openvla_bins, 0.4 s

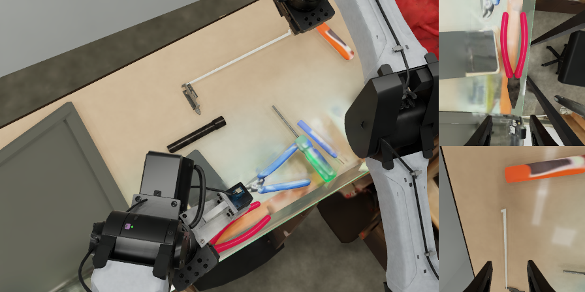R 130 -226 804, -6 17 98, 50 86 -12, 40. L -39 148 660, 19 22 96, 58 76 -29, 42. Camera 775, 0 -35 -94

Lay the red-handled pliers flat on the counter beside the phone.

done
